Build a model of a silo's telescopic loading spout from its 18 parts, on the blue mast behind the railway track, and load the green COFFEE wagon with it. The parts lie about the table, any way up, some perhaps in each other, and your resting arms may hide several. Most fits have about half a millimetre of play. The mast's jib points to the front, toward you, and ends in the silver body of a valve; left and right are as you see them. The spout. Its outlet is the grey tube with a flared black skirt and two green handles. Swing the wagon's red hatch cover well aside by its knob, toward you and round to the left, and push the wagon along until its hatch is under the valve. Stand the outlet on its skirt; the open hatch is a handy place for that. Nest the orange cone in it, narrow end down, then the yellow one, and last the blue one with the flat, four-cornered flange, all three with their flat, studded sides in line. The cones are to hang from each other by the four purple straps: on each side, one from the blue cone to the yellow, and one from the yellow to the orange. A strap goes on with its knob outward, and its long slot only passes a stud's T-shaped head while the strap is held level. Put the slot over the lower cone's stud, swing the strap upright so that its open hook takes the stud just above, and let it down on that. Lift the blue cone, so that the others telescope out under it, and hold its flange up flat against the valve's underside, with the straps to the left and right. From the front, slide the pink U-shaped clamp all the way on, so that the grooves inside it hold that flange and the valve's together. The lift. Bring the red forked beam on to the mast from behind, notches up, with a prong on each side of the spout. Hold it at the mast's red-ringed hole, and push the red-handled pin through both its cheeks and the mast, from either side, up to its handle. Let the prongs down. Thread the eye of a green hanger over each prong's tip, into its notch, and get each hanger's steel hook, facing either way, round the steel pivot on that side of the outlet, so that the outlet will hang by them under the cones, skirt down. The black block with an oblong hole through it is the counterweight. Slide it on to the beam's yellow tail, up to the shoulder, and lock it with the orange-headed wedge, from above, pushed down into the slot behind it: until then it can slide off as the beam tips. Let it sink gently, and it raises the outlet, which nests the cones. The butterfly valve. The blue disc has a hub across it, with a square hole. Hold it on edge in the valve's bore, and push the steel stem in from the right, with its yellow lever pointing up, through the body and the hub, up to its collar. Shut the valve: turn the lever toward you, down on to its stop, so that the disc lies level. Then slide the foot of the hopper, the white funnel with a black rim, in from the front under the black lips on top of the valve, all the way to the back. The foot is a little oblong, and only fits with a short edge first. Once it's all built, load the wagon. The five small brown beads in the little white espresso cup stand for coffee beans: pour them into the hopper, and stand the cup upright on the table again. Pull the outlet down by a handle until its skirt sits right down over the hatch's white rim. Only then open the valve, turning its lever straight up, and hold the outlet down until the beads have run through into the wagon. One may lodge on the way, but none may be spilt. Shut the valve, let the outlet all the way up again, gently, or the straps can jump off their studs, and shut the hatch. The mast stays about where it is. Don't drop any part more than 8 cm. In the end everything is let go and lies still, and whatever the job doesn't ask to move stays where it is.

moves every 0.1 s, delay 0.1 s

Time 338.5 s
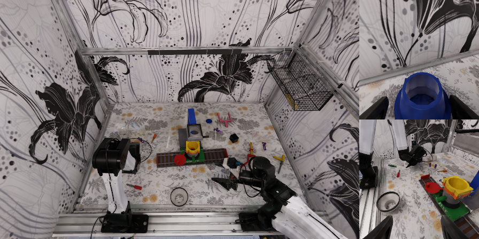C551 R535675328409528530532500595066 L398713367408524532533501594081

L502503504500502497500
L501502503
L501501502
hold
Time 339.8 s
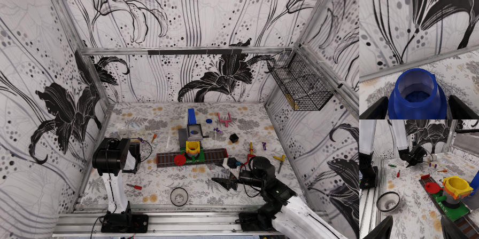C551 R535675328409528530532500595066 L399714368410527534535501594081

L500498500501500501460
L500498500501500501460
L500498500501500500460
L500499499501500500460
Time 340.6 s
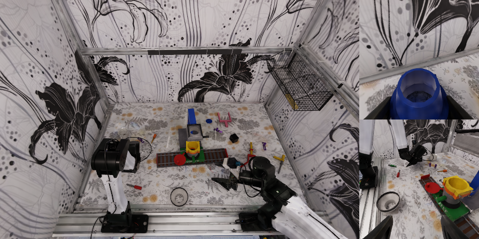C551 R535675328409528530532500595066 L399710369410526535535498594068

L499475496496500501490
L499490496494500500490
L499505497493500500490
L500506498494500500490
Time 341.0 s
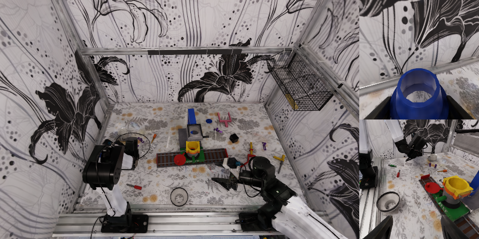C551 R535675328409528530532500595066 L399701368410525535535496594068

L500503500496500500490
L500502501
L500501502
hold
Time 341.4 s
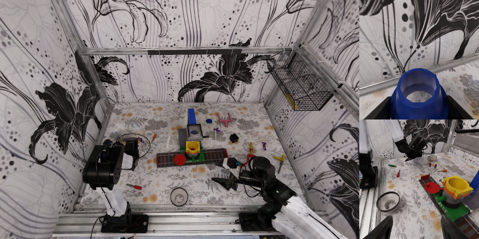C551 R535675328409528530532500595066 L399702368410526534535500594068

hold
hold
hold
L503493507499505494490
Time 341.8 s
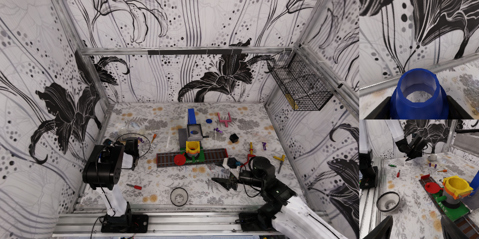C551 R535675328409528530532500595066 L399702368410526534535500594068

L507484514499509489490
L511485518498513483490
L514489519498514479490
L517504515495514477490
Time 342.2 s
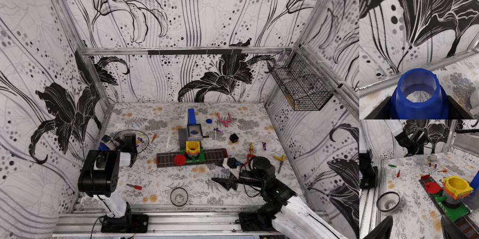C551 R535675328409528530532500595066 L400697372416535540542497591068

L520515510493514475490
L525516508494514473490
L528512508497513472490
L531506509499512472490
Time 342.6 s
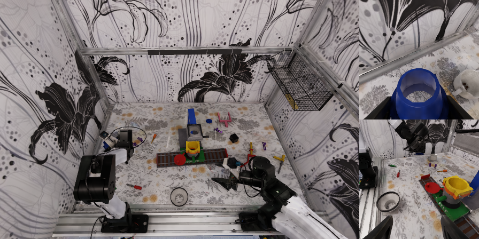C551 R535675328409528530532500595066 L404700376432556547552492585068

L534503510500511472490
L537500508500510471490
L539497507500510471490
L541493505501509470490
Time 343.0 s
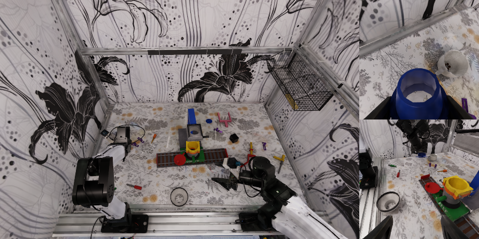C551 R535675328409528530532500595066 L413703379454572551557480580068

L543491504501509470490
L546487503501509470490
L548484502501509470490
L550479500501509470490
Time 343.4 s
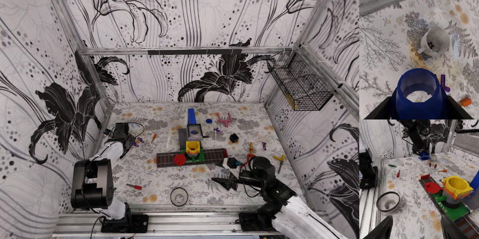C551 R535675328409528530532500595066 L424702380479582553556466575068

L551475499501509470490
L553472497500509470490
L554470495500509471490
L542475495500507478490
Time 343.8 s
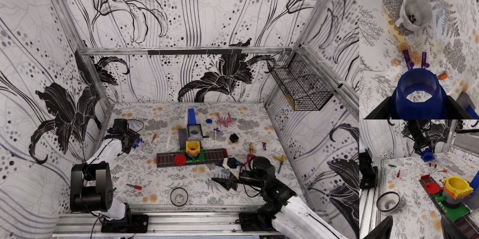C551 R535675328409528530532500595066 L435696380505585553551453572068

L542474493500508478490
L544471491499508477490
L540472493500507480490
L543467491500508479490
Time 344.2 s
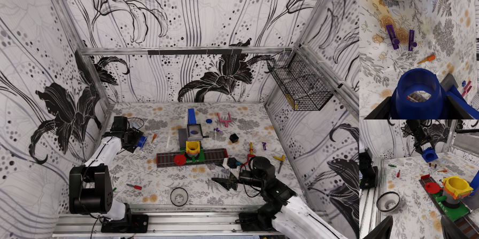C551 R535675328409528530532500595066 L445692378524584550545445571068

L544464489500509478490
L540467489500508480490
R492488505506497503500 L544461485499510478490
R484475511513494507500 L548457481498511475490
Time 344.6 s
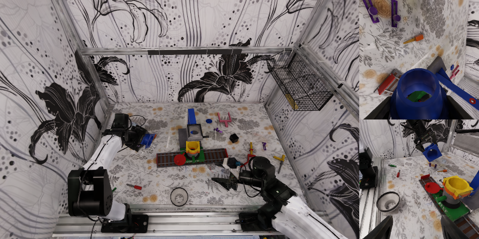C551 R535675328409528530532500595066 L455685376540579546540439569068

R477462515519492511500 L553451476496513473490
R473450515525490514500 L555447472495514471490
R473438512529489517500 L554445467494514471490
R474432510531489518500 L552445463493515471490
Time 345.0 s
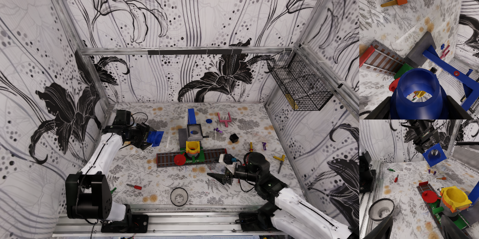C551 R530672334406521528527493596066 L467674372561570538533434568068

R476433507532489519500 L549443459492515471490
R477435505532489518500 L546442458491516471490
R481442502530490517505 L541444458491516473490
R484446500528491515505 L536447459490516475490
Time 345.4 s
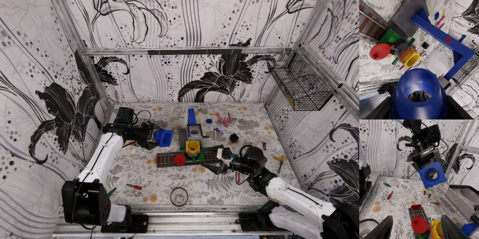C551 R522659339403501522521474594067 L480661363579556526526432568068

R488453498525492514500 L530453462491514478490
R488458497524492513500 L526454461491514479490
R489463497522493512500 L524455460491514480490
R489466496521494511500 L522455461492514481490
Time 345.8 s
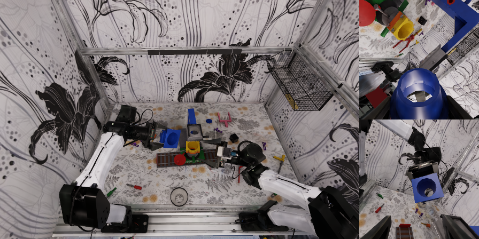C551 R518649340402487514518457588070 L488651355589543513522433571068

R493472495517495508500 L517463468494511485490
R492475494515496507500 L513466471494510486490
R491480495512496506500 L511469473495509487490
R489483497511497505500 L510470474495509488490
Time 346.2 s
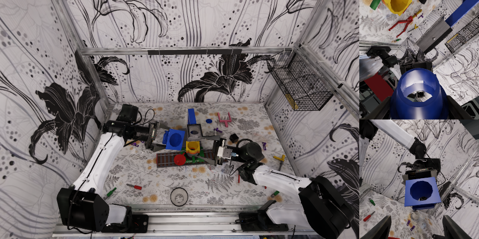C551 R515643340403478507518446582070 L492643349594534504521435573068

R490486498509497505500 L509472475496509489490
R492487498508498504500 L508473477496509489490
R493488498507498504500 L508476479497508490490
R493489498506498503500 L507478480497508490490
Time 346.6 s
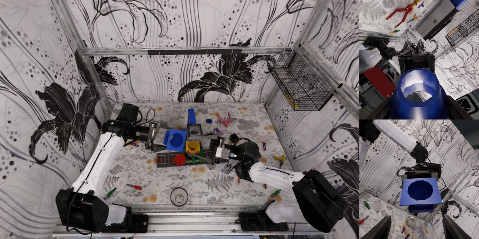C551 R513640340404474503519440578070 L493639346596529499521437574068

R493490499505498503500 L507478480497507491490
R492491499505498503500 L506478480497507491490
R494492499504499502500 L506479481498507491490
R495494499503499501500 L505480483499506492490
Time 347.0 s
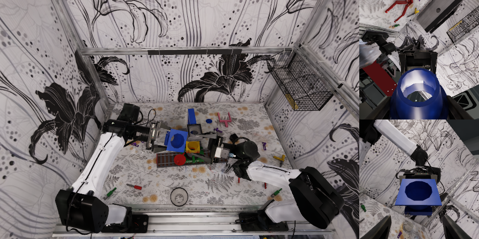C551 R512638340404472501519438576070 L494638344596526495521438575068

R497495499 L504482485499505493490
R497495499 L504483486499505493490
R497495499 L504483487499505494490
R497495499 L503484487500505494490
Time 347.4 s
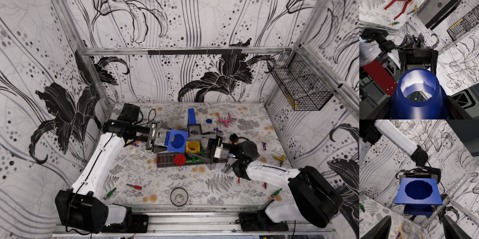C551 R511638340404471500519436575070 L495637343597525494521438576068

R497497500 L503485488500504494490
R498499500 L501491491500503496490
R499501501 L501496495499502497490
R499502501
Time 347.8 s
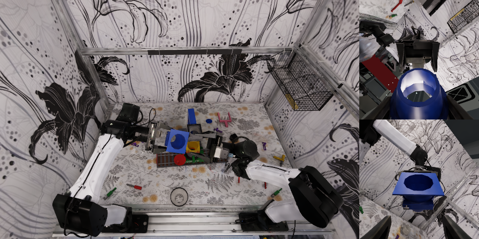C551 R511636340405470499519435574070 L495632340597520491520436574068

R499502501 L500503502
R499502501 L500504503
R499502501 L500505503
L500505503
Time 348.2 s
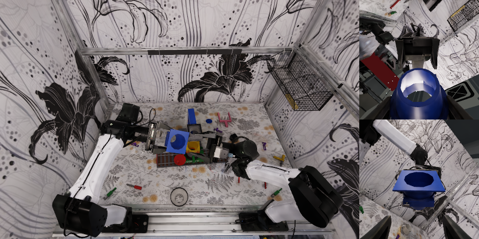C551 R511637340404471499519436574070 L495631339598519490520436574068

L500505503
L500504502
L500503501
L500502501
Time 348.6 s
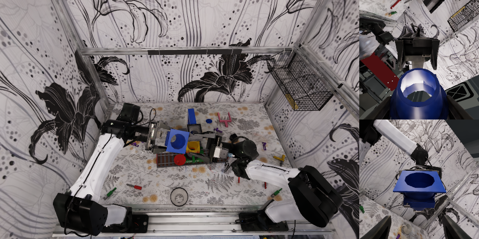C551 R510637340404471499519436574070 L495632340598519490520437575068

L500502501
hold
hold
hold
hold
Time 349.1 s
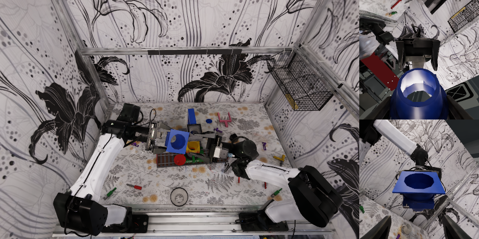C551 R510637340404471499519436574070 L495632340598519490520437575068

R493497501499500501500
R487496502
R486496503
R488497505498502501500
R491497505498502501500
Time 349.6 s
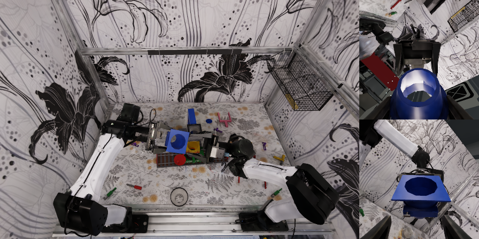C551 R507636339405470497517436575070 L495632340598519490520437575068

R491497505498502501500
R494498505
R494498505
R494498504
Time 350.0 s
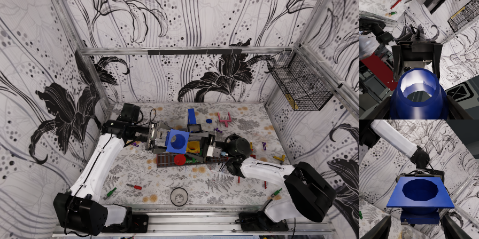C551 R504635339405470497518437575070 L495632340598519490520437575068

R494498504
R495498504
R496499504
R497500504
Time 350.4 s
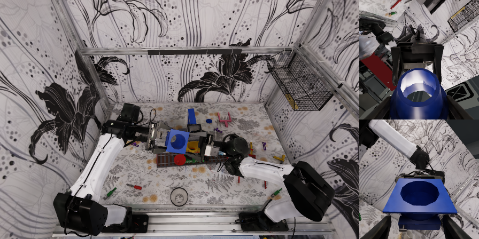C551 R502634339405470497518437575070 L495632340598519490520437575068

R498500504
R499501504
R500500503
R500500503
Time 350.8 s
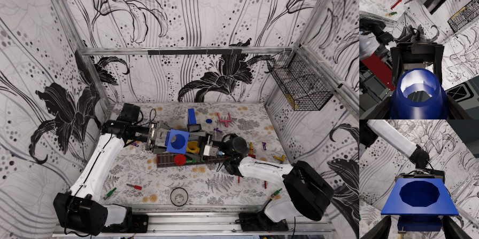C551 R501635340405470498518437576070 L495633340598519490520437575068

R500500502
R500499502
hold
hold
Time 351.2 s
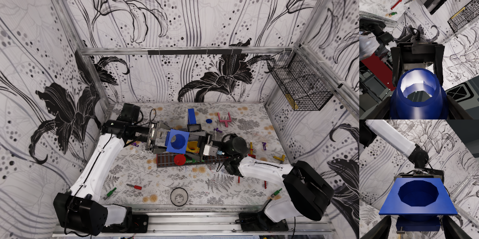C551 R501635340405470499519437576070 L495633340598519490520437575068

R500500500500500500481
R501500500500500500481
R501500500500500500489
hold
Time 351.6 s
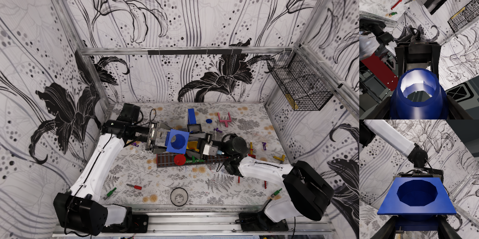C551 R501634341405470500520438576054 L495633340598519490520437575068

hold
hold
R500500499500500500460
R500500499500500500460
R500500499500500500460
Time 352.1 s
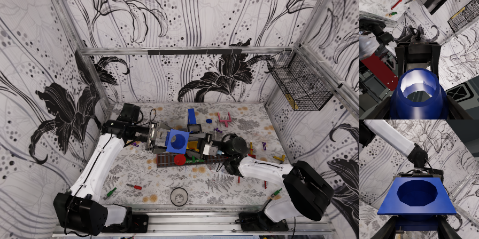C551 R501634341405470500520438576053 L495633340598519490520437575068

hold
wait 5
L500500500500500500514
L500500500500500500514
L500500500500500500513
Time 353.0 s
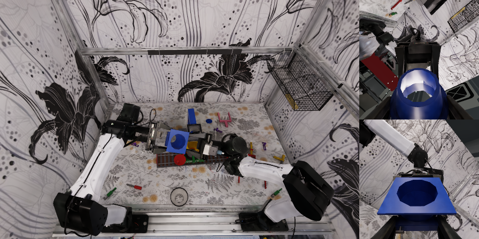C551 R501635340405470500519438576053 L495633340598519490520437575074

hold
R502498500
R502498500
R502498500 L492498501500497500500
R502498500 L485497502500494500500
R502498500 L486497500500495500500
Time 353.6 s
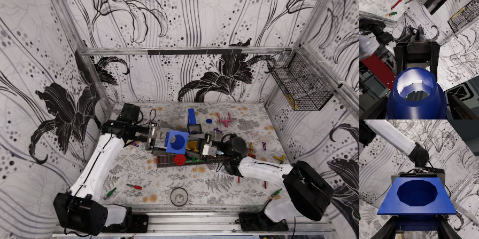C551 R501635340404470499519438576053 L495633340598519491520437575080

R502498500 L484495498501495500500
R502498500 L485493495502496500500
L485491496502495500500
L487489495503496499500
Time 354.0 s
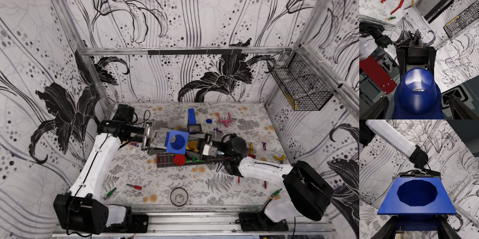C551 R501635340405470499519438576053 L490634342598520496515439578080

L489489495503497499500
L490488495504497499500
L490487495504497499500
L490488495503497499500
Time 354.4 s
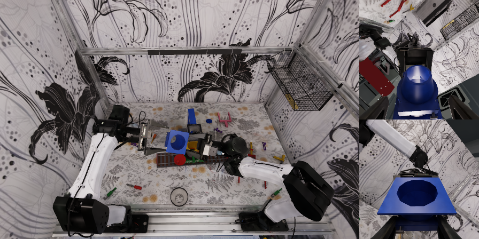C551 R501635340405470499519437576053 L487633342598521501512440579080

L493488494503498499500
L496489494503499499500
L498490494503500499500
L499490494504500499500
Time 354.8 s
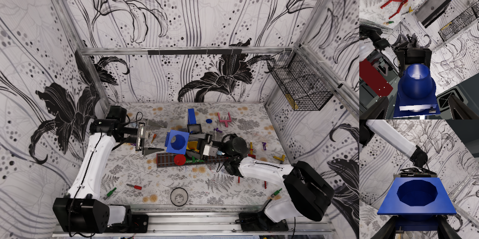C551 R501634340405470499519437576053 L485633342598521503511440579081

L499490495504500499500
L499490495504500499500
L499490496503500499500
L499493497
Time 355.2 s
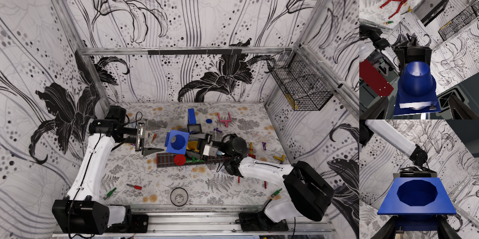C551 R501634340405470499519437576053 L485632341598521503511438578081

L499497498
hold
hold
hold
